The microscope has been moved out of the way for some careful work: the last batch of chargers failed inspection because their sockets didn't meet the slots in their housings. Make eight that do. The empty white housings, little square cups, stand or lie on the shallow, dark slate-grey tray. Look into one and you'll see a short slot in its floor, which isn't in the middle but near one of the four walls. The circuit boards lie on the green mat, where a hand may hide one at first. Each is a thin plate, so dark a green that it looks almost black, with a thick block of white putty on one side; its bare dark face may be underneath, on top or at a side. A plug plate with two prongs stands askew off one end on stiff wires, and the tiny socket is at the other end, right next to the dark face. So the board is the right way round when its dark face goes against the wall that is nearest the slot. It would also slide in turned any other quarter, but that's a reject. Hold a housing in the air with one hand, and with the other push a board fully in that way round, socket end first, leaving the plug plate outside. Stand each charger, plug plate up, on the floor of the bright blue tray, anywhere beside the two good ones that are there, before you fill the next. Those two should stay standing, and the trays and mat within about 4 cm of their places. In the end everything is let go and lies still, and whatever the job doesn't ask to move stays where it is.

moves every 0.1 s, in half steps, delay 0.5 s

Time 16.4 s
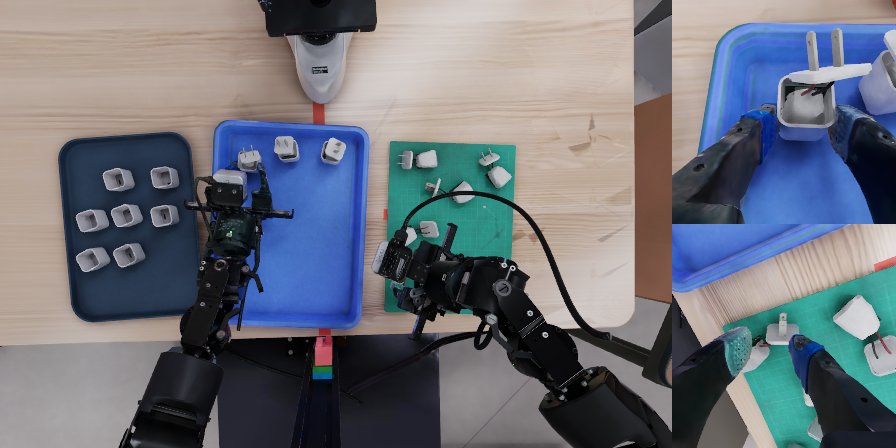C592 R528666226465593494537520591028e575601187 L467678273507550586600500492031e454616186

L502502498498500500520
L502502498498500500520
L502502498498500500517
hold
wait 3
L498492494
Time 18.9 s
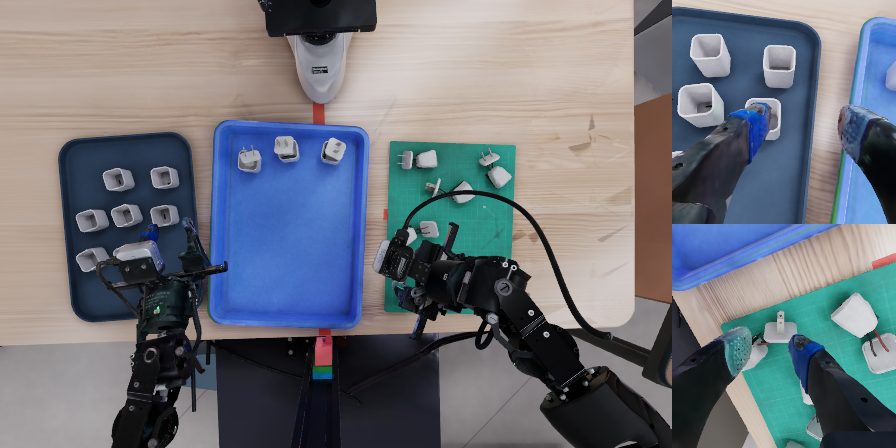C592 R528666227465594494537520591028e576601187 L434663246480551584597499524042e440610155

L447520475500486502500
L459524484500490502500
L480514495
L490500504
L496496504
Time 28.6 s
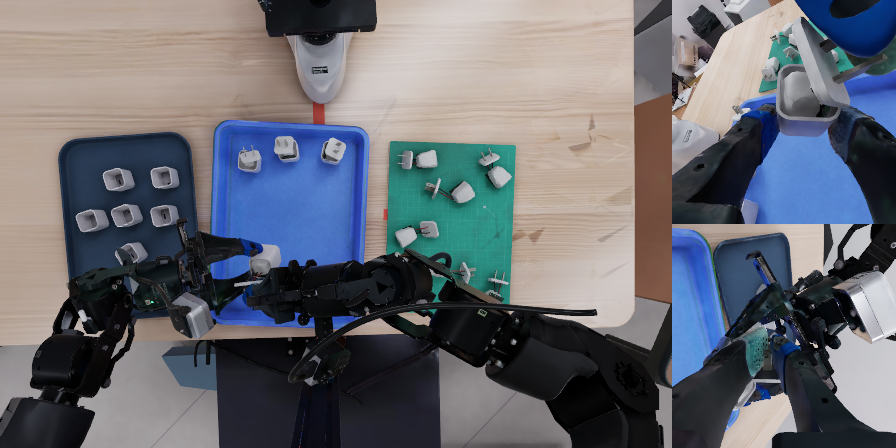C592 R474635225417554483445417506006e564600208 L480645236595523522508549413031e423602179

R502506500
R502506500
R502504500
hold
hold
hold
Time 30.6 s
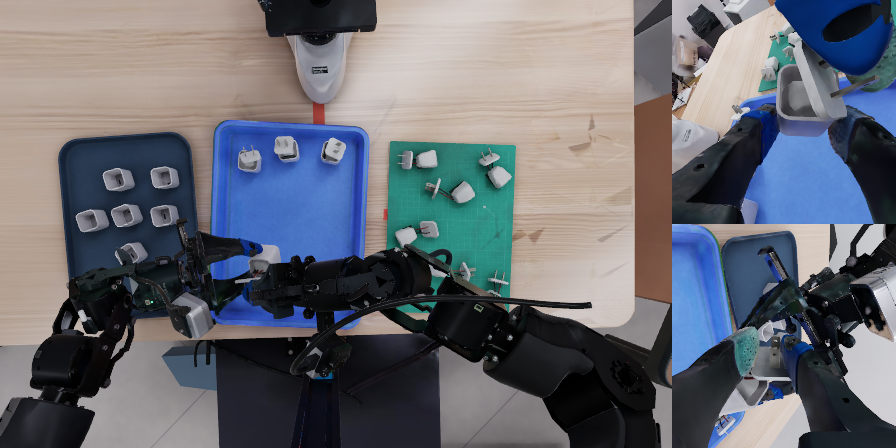C592 R474637225418554482444417505018e565600207 L480646236595523522508549413031e423603179

R599516519481532487507 L571520567470458493490e553536515
R609528527477538485505 L573530570468454492490e563536523
R617542534477542483507 L569552563468456494490
R616546538477542483505 L561562561468456494490
R616552540475542483508 L550572544468458494490
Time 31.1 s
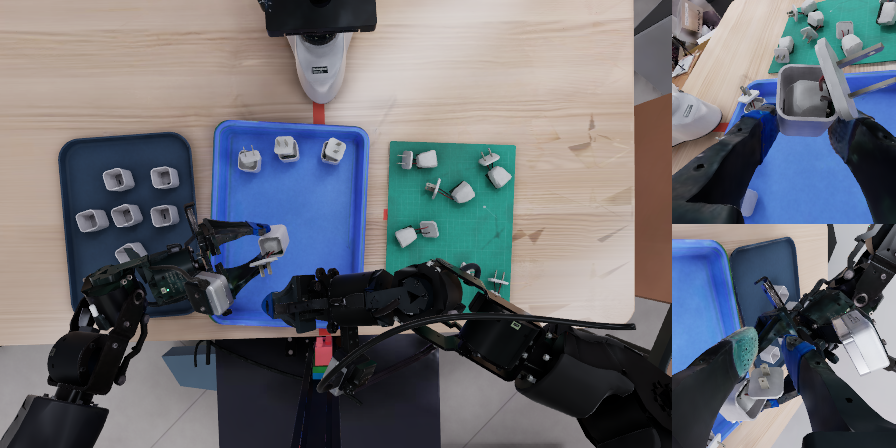C592 R485633223418556485442419514022e573596202 L485649246588531537525537410031e429606179

R614554541475542483506 L540566536472460493490
R614558539477542483508 L529560521476468495490
R612560539477542483505 L523550515482474495490
R606560537475540483500 L515538513488482497490
R598558537477538485500 L512534509492490498490
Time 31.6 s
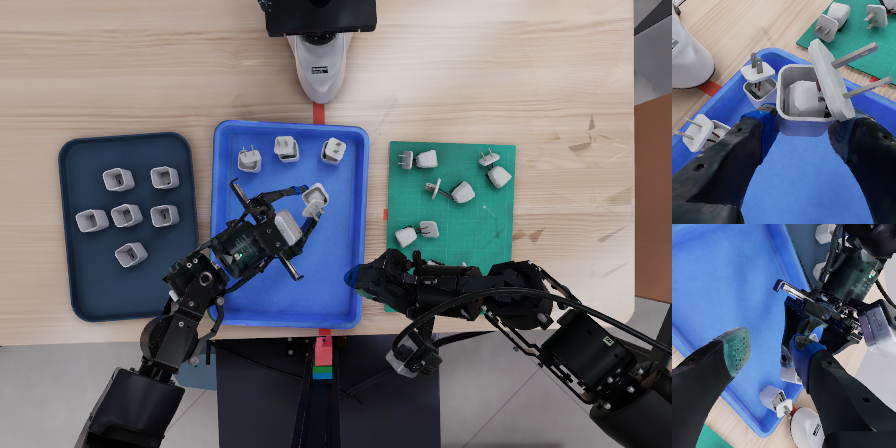C592 R512642231424564500444434550032e584588193 L497664260568544558560512421031e444614183

R573550531482532489500 L508522508
R553540529486526491500 L506518508
R531534522490518496500 L506512508
R519530517492514496500 L506510506
R508518510496506498500 L506504504
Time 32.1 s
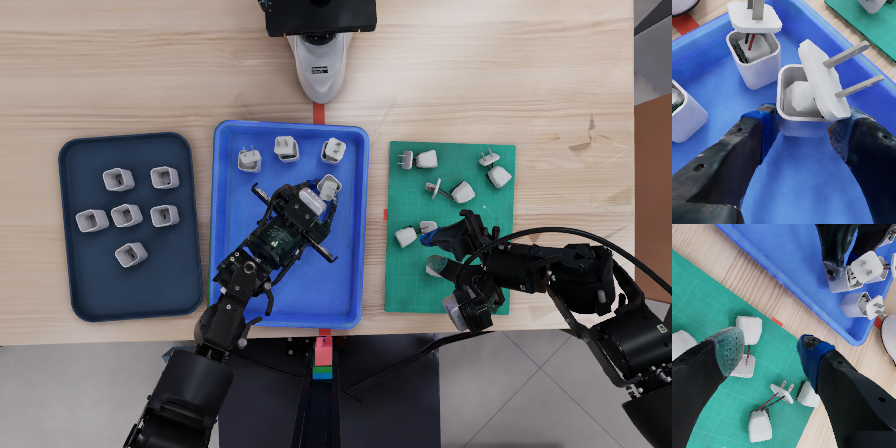C592 R539657239436576509458455579039e585587192 L501677262557552564575500434031e456616188

R500506504 L504502500
L504502498
R496498502 L502502498
R496498502 L502504498
R496498502 L502504498
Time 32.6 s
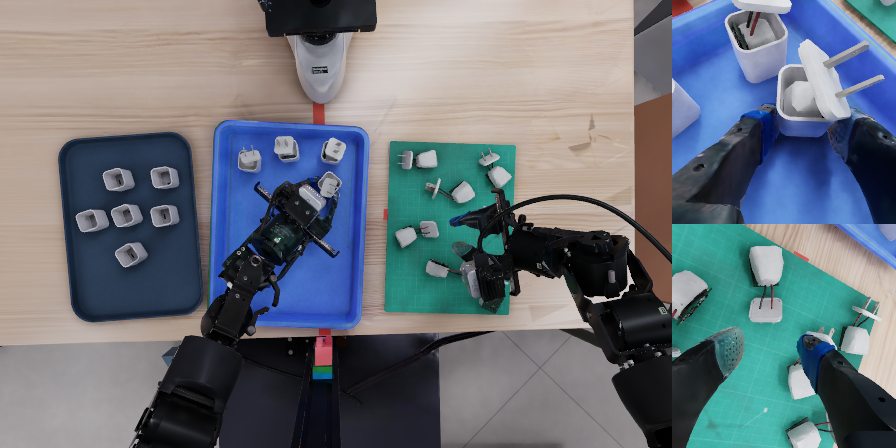C592 R548665244442580512469464588039e582590194 L501680264557550565576499435031e459615191

L502502498
hold
L502502498
hold
hold
L502502498500500500526
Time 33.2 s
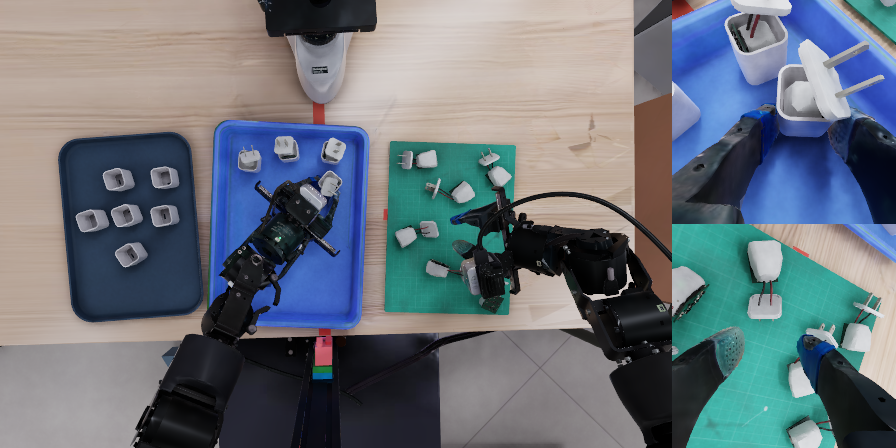C592 R548665244442580513469464588039e582590194 L501680264556551565576500435031e459615192

L500502498500500500526
L500500498500500500522
L498496504502498498505
L498498504
L498496504
hold
L496490496
L490484492
L481476483
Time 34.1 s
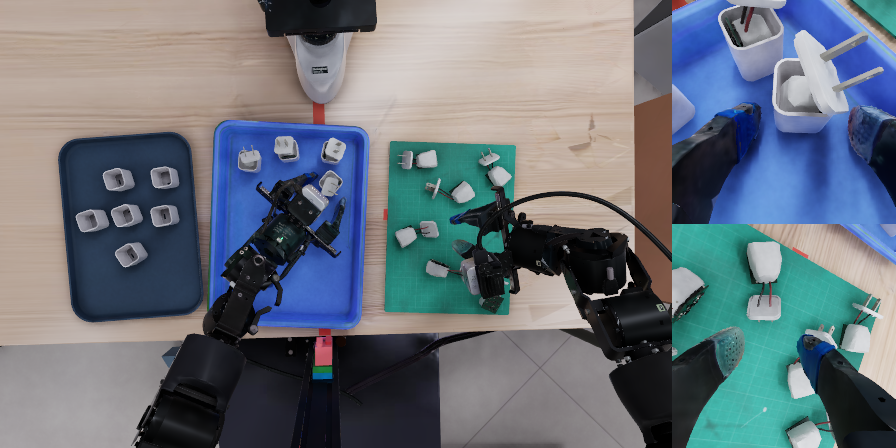C592 R548665244442580512469464588039e582590194 L501681263556551565576500435056e459615192

L471476473
L469470469
L468468464
L446468461500486502500
L428468461500472502500
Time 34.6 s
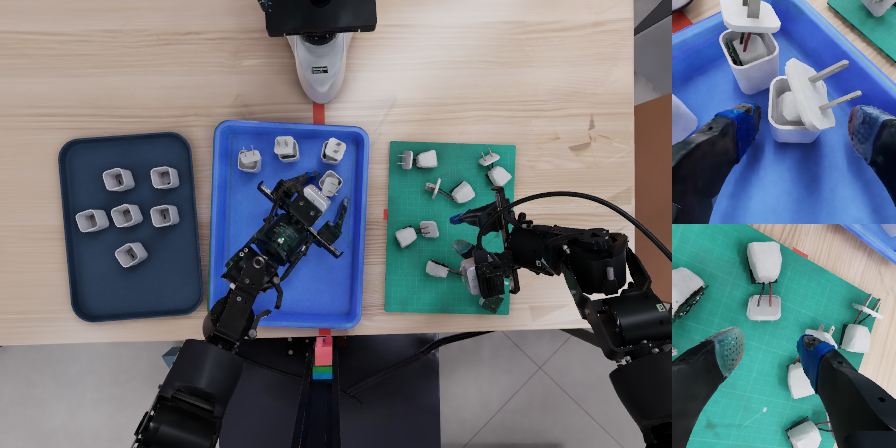C592 R548665244442580512469464588039e582590194 L501677263557550565575500434056e457616187

L400480451498458500500
L385488442498452500500
L373498438498450502500
L375500438498450500500
L375502442500450500500
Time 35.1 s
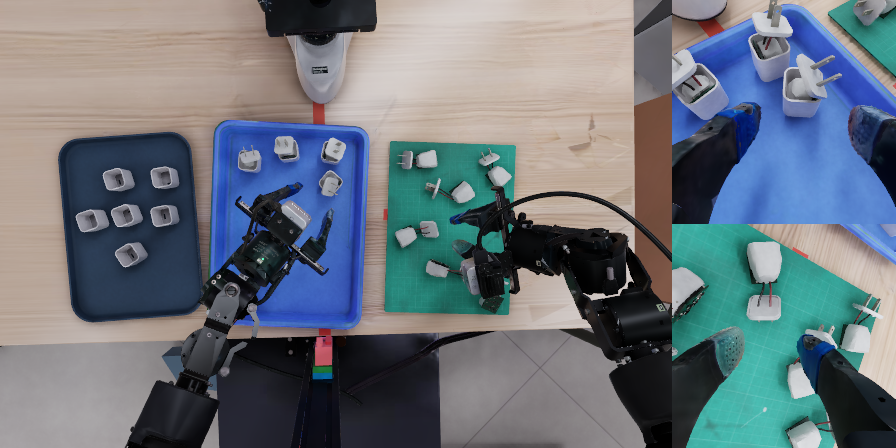C592 R548665244442580512469464588039e582590194 L492667257550549571581501442056e449616173

L375502444500450500500
L374506446500450500500
L372506450500448500500
L380510454500450500500
L390512459502452500500
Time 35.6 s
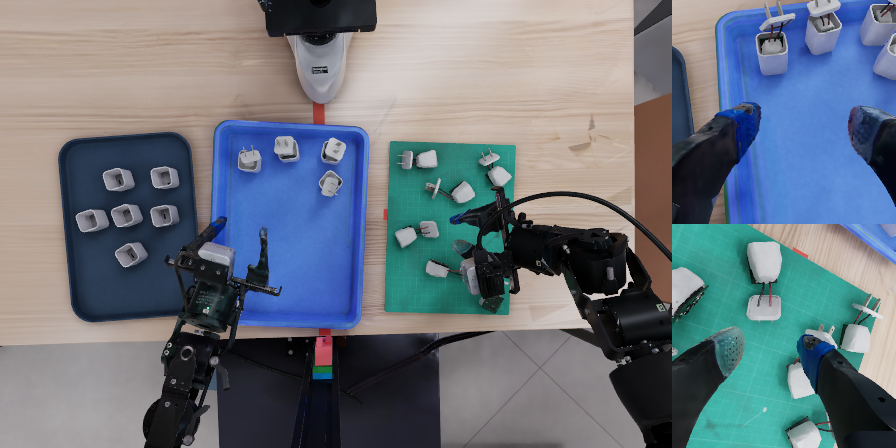C592 R548665244442580512469464588039e582590194 L462663247515547587598501482056e446612155

L410516466500462500500
L425518472500468498500
L447518483502476500500
L460522490500480500500
L482512499502490498500
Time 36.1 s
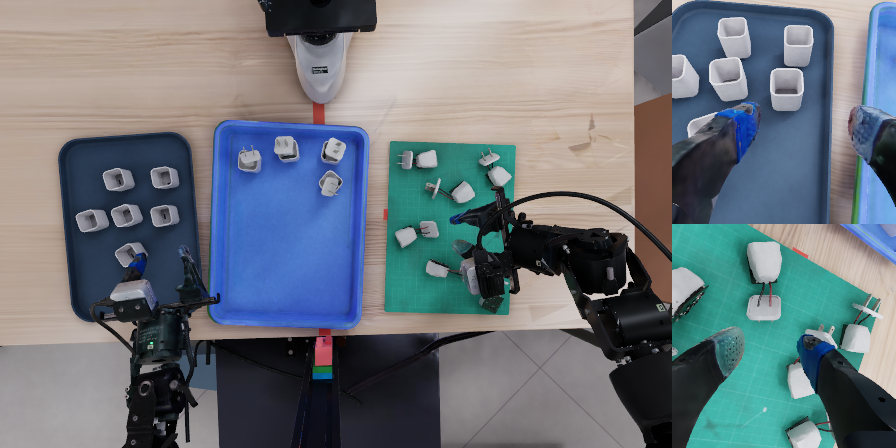C592 R548665244442580512469464588039e582590194 L432664237478545587597501524056e447609147

L492502504
L496498502
hold
hold
hold
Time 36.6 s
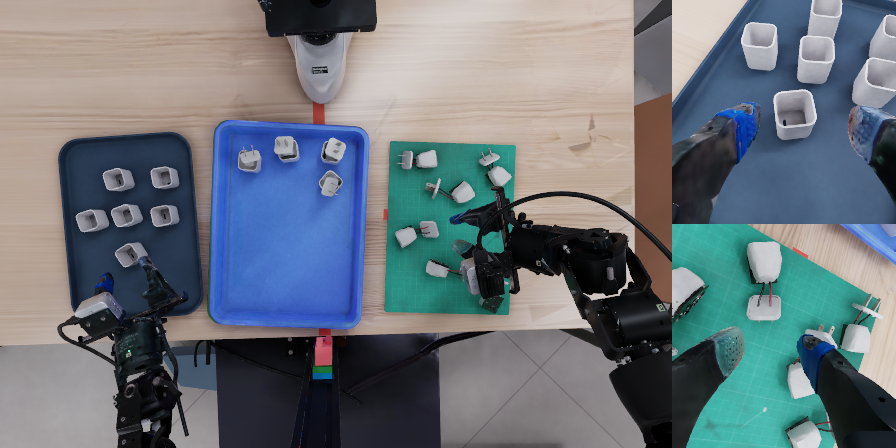C592 R548665244442580512469464588039e582591195 L420668232462545581591501542056e450610148

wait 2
R490520502 L500510502502484500493
R480540505500500496500 L502518506502468500493
R480548503 L508528510502476498500
R486542503 L509528514504494498500
R496534504 L499536512
R496526504 L496540510
R498516504 L497534512
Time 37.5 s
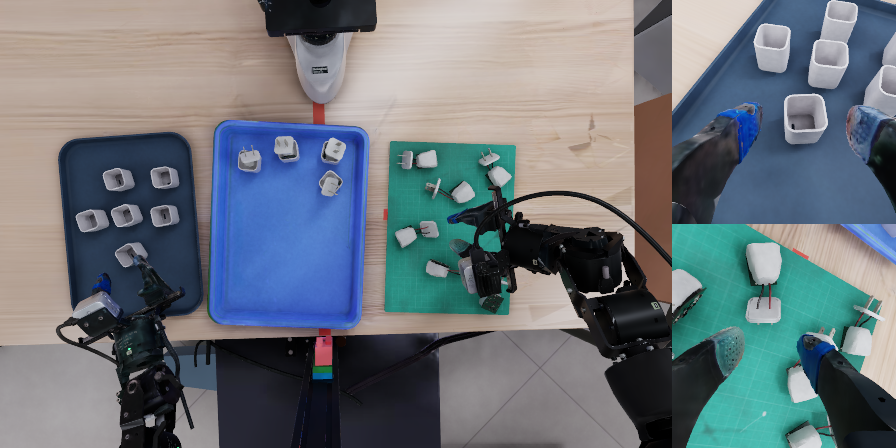C592 R545669244442580512469464588039e580592195 L418670232453544576585501552050e451611150

R500510502 L497524512
R502504500 L500514510500500500493e485504517
L500510508500500500493e485502511
L498502506498502502488
L494498502500502502491
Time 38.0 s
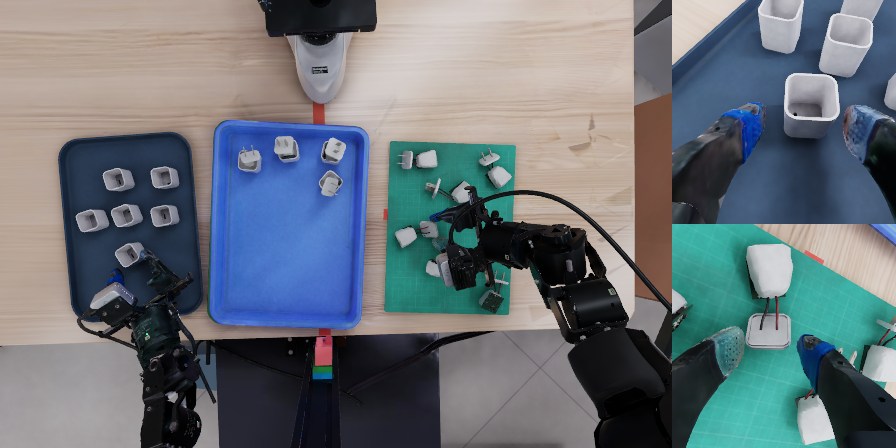C592 R542676245443581512468465588039e575597198 L417678234450543575583500555050e455615157

L498498502500502502495
hold
hold
hold
R502502500500502500462 L498500500500500500465
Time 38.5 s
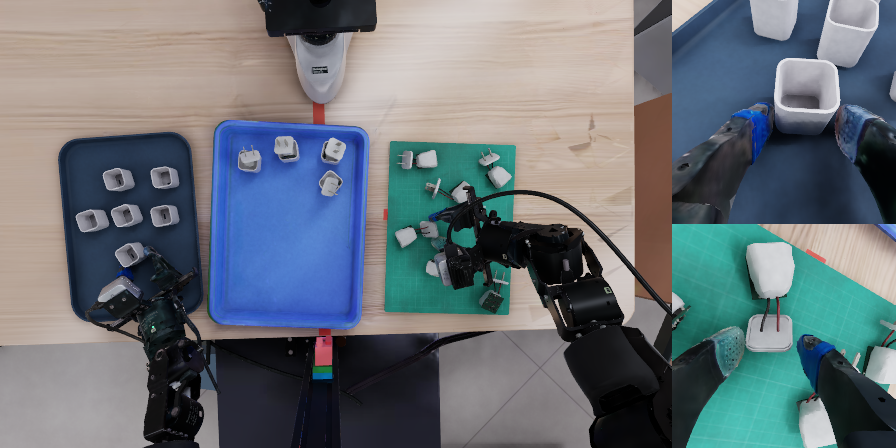C592 R542677245443581512469465588039e574598198 L418681235450544575583499556036e453616160

R502502500500502500462 L500500500500500500465
R502502500500500500472 L500500500500500500470
R500500500500500500472 L500500500500500500470
R500500500500500500472 L500500500500500500470
hold
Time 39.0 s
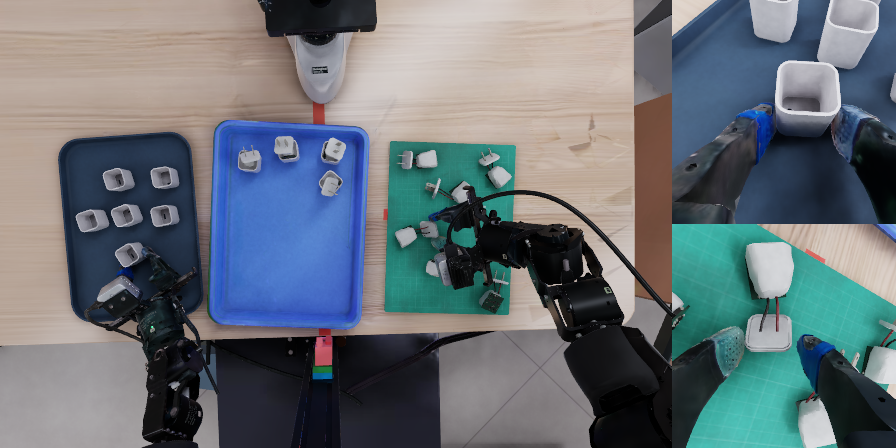C592 R542677245443581513469464588030e574598198 L418681235451544575583499555031e453616160

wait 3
R494482502502496500490 L508484500498502498490
R492462504506494500490 L516466503498506498490
R482444509518480505490 L536454506496518494490
R477438515528470505490 L552458498492528492490
R465434516534460508490 L572454501491538488490
R457426522538456508490 L586454504487544485490
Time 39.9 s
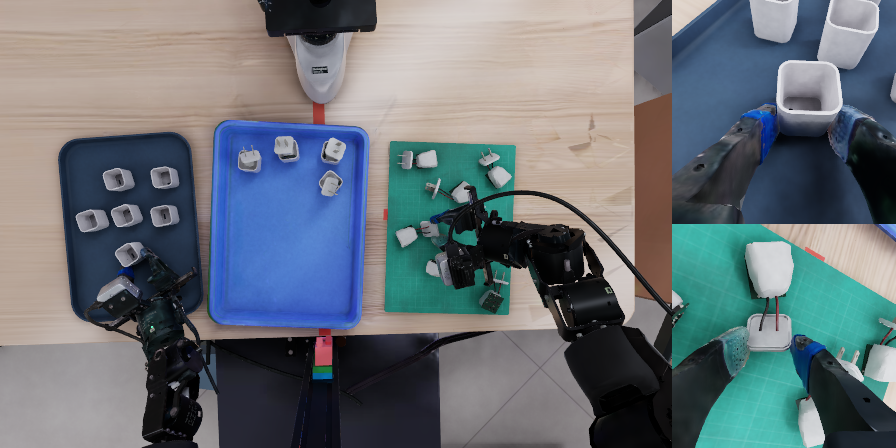C592 R542677245443581512468464588030e575597198 L418680236451545575583499555031e452615158

R453426524540454508490 L594454508487546485490
R451428522540454508490 L596456509489546485490
R451432524538454508490 L596460511489546483490
R451432524538454508490 L596460513489544483490
R449432526540456508490 L595460515489544485490
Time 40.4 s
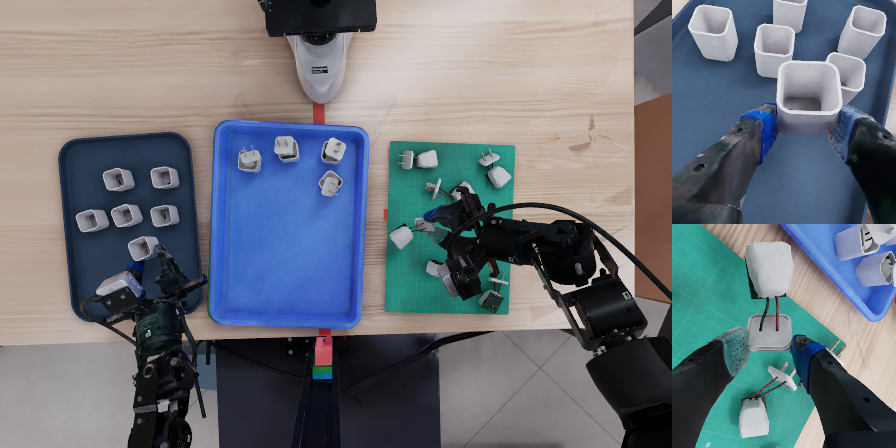C592 R536662248437576514449445566030e579592198 L433669239475553581594493534031e448611151

R441434523540454508490 L599458521491546484490
R439436521540452508490 L599458523493546484490
R441436523540454508490 L599458525495544484490
R443438523538456508490 L599458527493544482490
R443440521538456506490 L599458529493544482490
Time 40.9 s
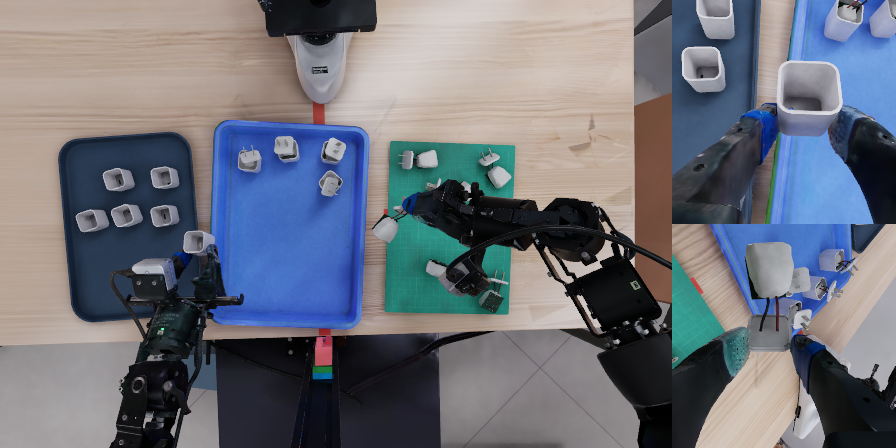C592 R525646254427568512435427520030e579589202 L458660240515564575598480497031e441608151

R449450520534460506490 L589460530497538484490
R451456518530464505490 L581468526497534486490
R461468512524472503490 L569472521497528488490
R466474508520478503490 L557476519496522490490
R478492499514484503490 L545480516496518490490
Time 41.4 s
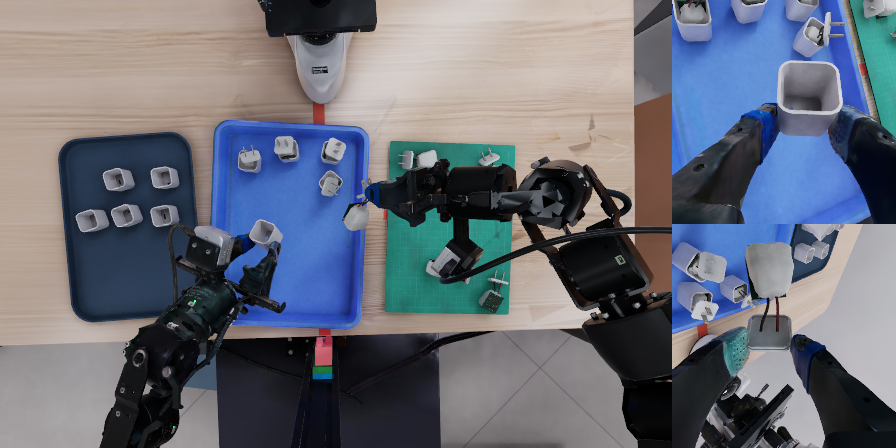C592 R510631259421561503442425468030e574588210 L484652243553565555585463463031e439612163

R486506493510486502490 L539484512498516492490
R496510494504492500490 L524490509500508496490
R498504498 L514494505
L506498500
L504498498
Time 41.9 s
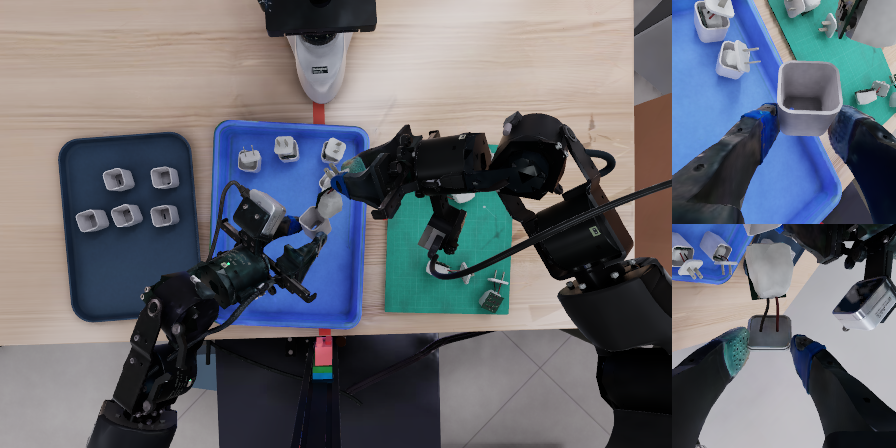C592 R500624261419558496455433441030e569587216 L499647246569562537570453447031e441614176

L504498498
L504498498
L504498500
hold
hold
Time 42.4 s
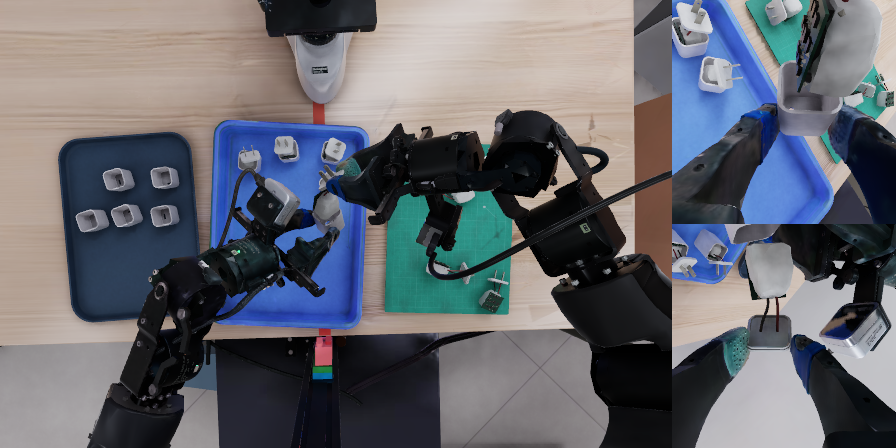C592 R500625261419558494457434438030e568587217 L501646247571561535568452444031e443615179

hold
hold
R498506498502500502490
R496514494502500504490
R500516492
